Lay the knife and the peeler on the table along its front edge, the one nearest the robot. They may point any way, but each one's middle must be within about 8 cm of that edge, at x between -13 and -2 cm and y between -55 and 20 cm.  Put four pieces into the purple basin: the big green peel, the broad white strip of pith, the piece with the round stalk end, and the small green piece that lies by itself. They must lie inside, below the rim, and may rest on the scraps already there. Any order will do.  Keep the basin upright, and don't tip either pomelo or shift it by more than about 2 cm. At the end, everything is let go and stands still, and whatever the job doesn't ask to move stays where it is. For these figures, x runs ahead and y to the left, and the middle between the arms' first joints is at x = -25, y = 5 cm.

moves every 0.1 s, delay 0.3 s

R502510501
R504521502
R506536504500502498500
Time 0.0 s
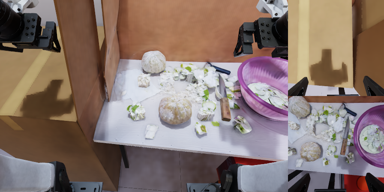C550 R570567338498589545600504497095 L433565343501588548600500498095

R508541506501503496500
R512548510503506493483
R516554514503508492483
R517561517503509490470
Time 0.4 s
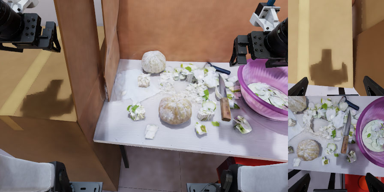C550 R571577338498592540600504496095 L433565343501588548600500498095

R518562520504510489478
R518559522505509489482
R519556523506509490493
R517548524506507493500
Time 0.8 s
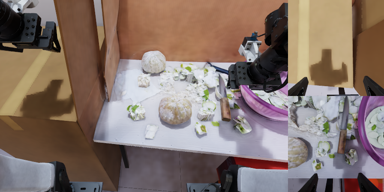C550 R574600337505594534599498490063 L433565343501588548600500498095

R514542522507505494500
R511529521507503496500
R510522518507502497500
R508510515506502498500
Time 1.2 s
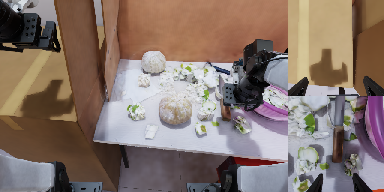C550 R578621339514594531598491483051 L433565343501588548600500498095

R505504511505501498500
R504499507504501498500
R503500503
R503501500
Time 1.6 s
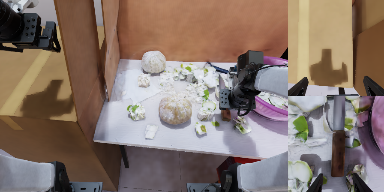C550 R579629343516592535598490482051 L433565343501588548600500498095

R502501500
hold
hold
hold
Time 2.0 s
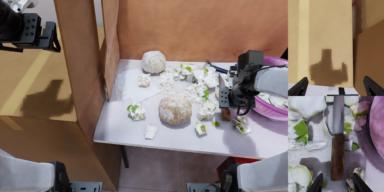C550 R580628345517591537598489482051 L433565343501588548600500498095

hold
hold
R502508503
R504515507
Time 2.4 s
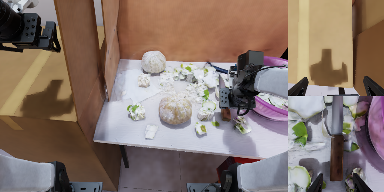C550 R580629345518591537597488481051 L433565343501588548600500498095

R504521508499501500500
R504520508
R503515508
R503510508
R503508507
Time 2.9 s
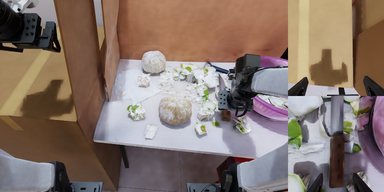C550 R581634345518592535597488480051 L433565343501588548600500498095

R503505505
R502506504
R501507503
R501510502
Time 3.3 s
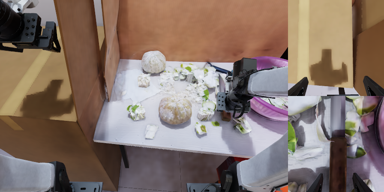C550 R582637347518592536597488480051 L433565343501588548600500498095

R501510501
R501506502
R500503502
R500501502
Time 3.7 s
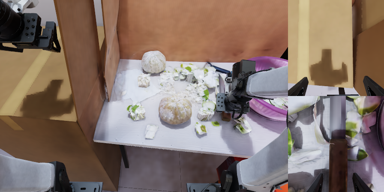C550 R582639348519591536597488480051 L433565343501588548600500498095

hold
R500502500499500501492
R500502500499500501492
R500501500499500501484
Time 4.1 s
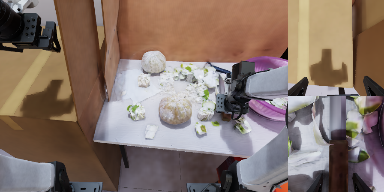C550 R582640348519591537597488480051 L433565343501588548600500498095

R500500500500500500484
R499499501500500500484
R499499501500500500484
R499499501500500500492
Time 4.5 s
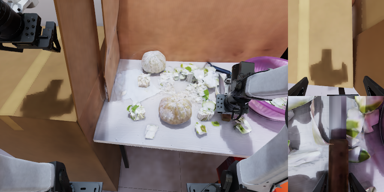C550 R582641348519591536597488479035 L433565343501588548600500498095

R500499501500500500492
R500499501500500500492
hold
hold
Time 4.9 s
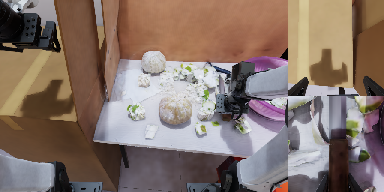C550 R582641348519591536597488479032 L433565343501588548600500498095

hold
R499489500
R497479500
R495462501
R493447502
R492430502503500499490
R491423499
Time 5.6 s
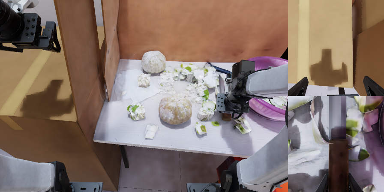C550 R582639347518592534597489479032 L433565343501588548600500498095

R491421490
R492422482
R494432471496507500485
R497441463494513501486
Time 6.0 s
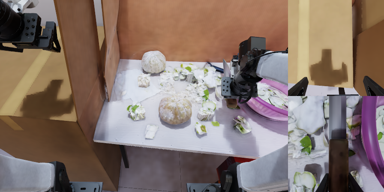C550 R581618351519591538597489478028 L433565343501588548600500498095

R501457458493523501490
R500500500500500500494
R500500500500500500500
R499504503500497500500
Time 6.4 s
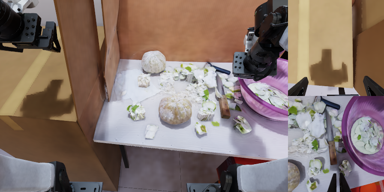C550 R580594347522590539595489471005 L433565343501588548600500498095

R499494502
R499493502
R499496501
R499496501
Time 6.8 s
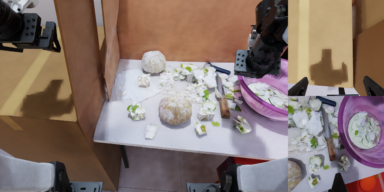C550 R580593346523591536594489468000 L433565343501588548600500498095

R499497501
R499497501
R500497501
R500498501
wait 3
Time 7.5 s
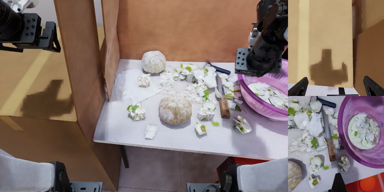C550 R580592346523590537594489468000 L433565343501588548600500498095

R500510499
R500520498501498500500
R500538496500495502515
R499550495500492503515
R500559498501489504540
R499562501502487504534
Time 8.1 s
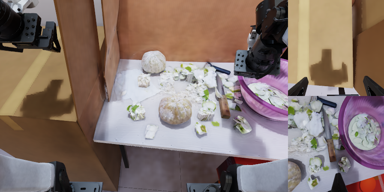C550 R580595346522590537595489469002 L433565343501588548600500498095

R499556505504487503521
R499549509505489502505
R500539512505492501500
R500534511504495501500
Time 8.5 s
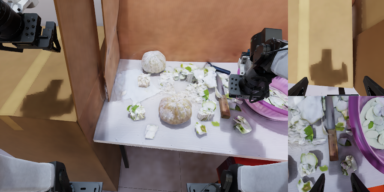C550 R580615341515593534597493478047 L433565343501588548600500498095

R500522508503497501500
R500513505
R500508503
R499509499
